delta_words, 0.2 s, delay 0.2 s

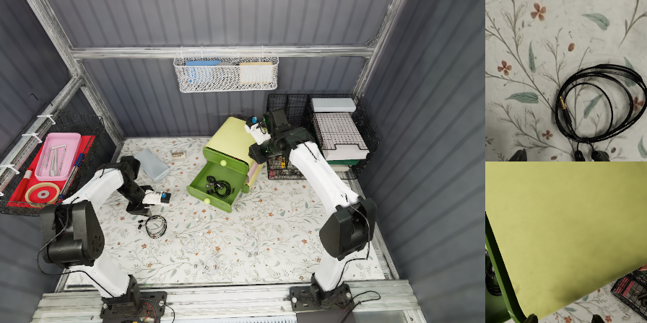R 43 617 538, -41 77 49, 79 3 61, 37. L -359 801 410, 17 99 0, -3 0 -100, 44. Camera 877, 0 78 63, 100 0 0

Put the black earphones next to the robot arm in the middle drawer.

R right 14 up 12 away 10 tipaway 3 cw 1 tipleft 4 open 1 L right 0 open 1
